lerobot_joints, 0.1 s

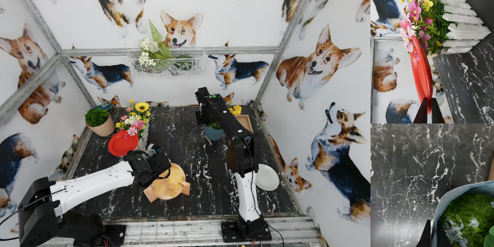R joints 16 127 125 -67 6 13, 492 -166 140, 35 1 -94, 7 -100 2, 8. L joints -54 88 63 -64 -69 -2, 278 185 191, 76 54 -37, -26 -27 -93, 6. Camera -60 -50 794, 64 -1 -77, -2 -100 0
{"right_j1.pos": 16.4, "right_j2.pos": 126.9, "right_j3.pos": 124.6, "right_j4.pos": -67.4, "right_j5.pos": 5.6, "right_j6.pos": 13.4, "right_grip.pos": 9, "left_j1.pos": -54.2, "left_j2.pos": 88.3, "left_j3.pos": 63.2, "left_j4.pos": -63.9, "left_j5.pos": -68.6, "left_j6.pos": -2.5, "left_grip.pos": 7}

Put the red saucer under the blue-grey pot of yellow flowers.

{"right_j1.pos": 14.9, "right_j2.pos": 123.2, "right_j3.pos": 126.1, "right_j4.pos": -68.8, "right_j5.pos": 5.5, "right_j6.pos": 11.2, "right_grip.pos": 0, "left_j1.pos": -57.3, "left_j2.pos": 94.7, "left_j3.pos": 69.8, "left_j4.pos": -67.0, "left_j5.pos": -71.7, "left_j6.pos": -4.5, "left_grip.pos": 0}
